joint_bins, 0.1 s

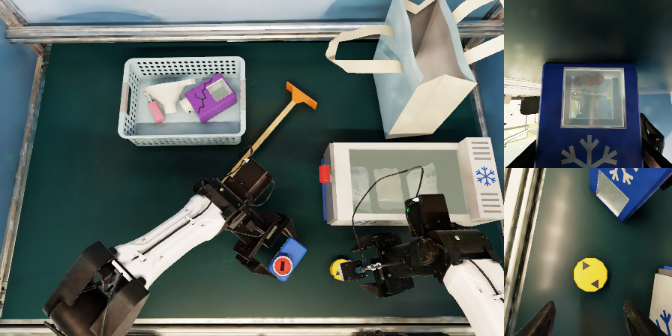R joints 2 74 42 -62 -29 -99, 171 -221 73, -8 47 -88, 99 17 0, 65. L joints -41 117 77 -42 55 -100, 193 -56 76, -50 -65 -57, 80 -60 -2, 80. Camera 150 -1 853, 29 1 -96, 0 -100 -1

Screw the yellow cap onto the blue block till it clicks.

128 128 128 128 128 128 184 128 128 128 128 128 128 109
